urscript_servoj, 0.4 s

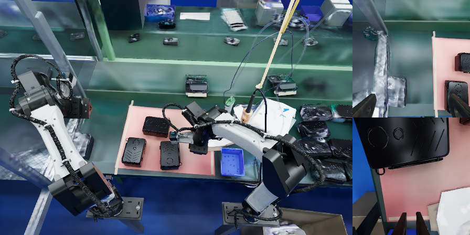R joints 42 92 69 -59 -7 -44, 217 -38 96, 2 17 -99, 100 -7 1, 12. L joints 38 75 84 -68 22 32, 279 395 266, 61 -1 -80, -1 -100 1, 94. Camera -164 23 891, 56 2 -83, 5 -100 1
servoj([0.7327, 1.6098, 1.2014, -1.0310, -0.1164, -0.7606]) # right
rq_move(222) # right
servoj([0.6556, 1.3118, 1.4586, -1.1822, 0.3844, 0.5515]) # left
rq_move(0) # left

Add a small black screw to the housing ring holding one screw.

servoj([0.5608, 1.4500, 1.0370, -1.1185, -0.0601, -0.9531]) # right
rq_move(224) # right
